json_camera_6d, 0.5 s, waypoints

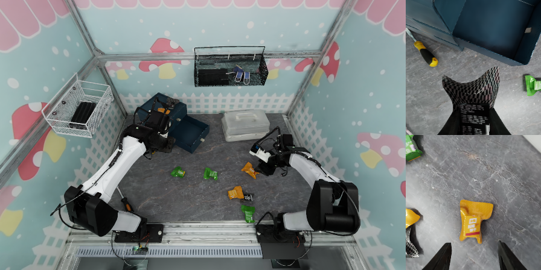R 281 154 864, -40 32 86, 57 -64 51, 56. L -168 51 783, 7 21 98, 99 13 -10, 30. Camera 859, 0 -63 -78
{"right": {"position": [0.281, 0.154, 0.864], "rotation": [-0.714, -0.696, -0.073, 0.573, -0.641, 0.511], "gripper": 0.056}, "left": {"position": [-0.168, 0.051, 0.783], "rotation": [0.149, -0.969, 0.196, 0.986, 0.131, -0.103], "gripper": 0.030}}

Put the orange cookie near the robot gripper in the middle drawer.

{"right": {"position": [0.268, 0.190, 0.913], "rotation": [-0.693, -0.720, -0.044, 0.606, -0.614, 0.506], "gripper": 0.056}, "left": {"position": [-0.137, -0.009, 0.795], "rotation": [0.253, -0.949, 0.190, 0.960, 0.222, -0.173], "gripper": 0.000}}
